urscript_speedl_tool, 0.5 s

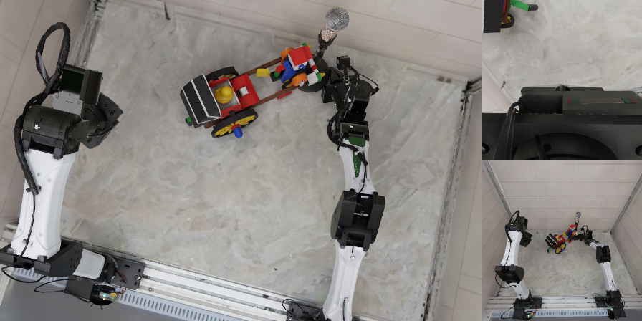R 271 1126 416, -16 46 88, -98 1 -19, 0. L -289 853 208, 2 96 29, -66 23 -71, 0. Camera 1139, 0 99 13, 100 0 0

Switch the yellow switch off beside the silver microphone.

speedl(in_tool([0.000, 0.000, 0.000, 0.00, 0.00, 0.00]), a=5) # right
rq_move(255) # right
speedl(in_tool([0.000, 0.000, 0.000, 0.00, 0.00, 0.00]), a=5) # left
rq_move(255) # left
